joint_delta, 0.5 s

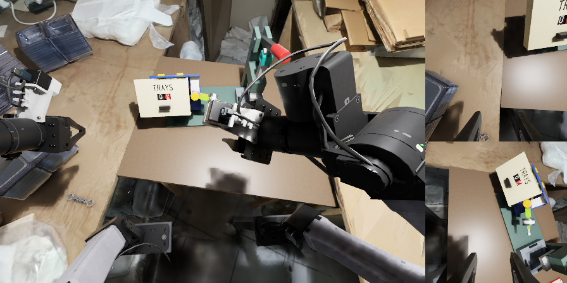R joints 35 57 67 -56 -11 -40, 204 -42 266, 44 56 -70, 90 -29 33, 39. L joints 32 65 71 -70 21 36, 241 318 228, 53 -7 -85, -14 -99 0, 40. Camera 32 10 599, 41 -4 -91, -6 -100 1

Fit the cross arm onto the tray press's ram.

R499393525338390542499 L500500500500500500501
